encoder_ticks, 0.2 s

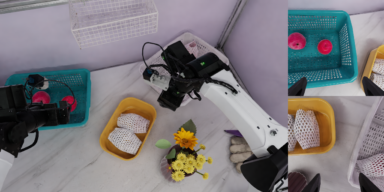R joints 18 119 122 -76 -6 -29, 434 -144 178, 23 19 -95, 74 -67 4, 64. L joints -6 104 96 -44 8 3, 473 232 206, 59 -21 -78, -23 -97 9, 94. Camera 155 13 759, 46 -12 -88, -25 -97 0
2254,3408,3432,1185,1977,1715,64,1980,3234,3142,1543,2139,2079,94

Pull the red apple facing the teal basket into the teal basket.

2252,3401,3439,1179,1972,1713,65,1979,3240,3142,1545,2143,2080,95
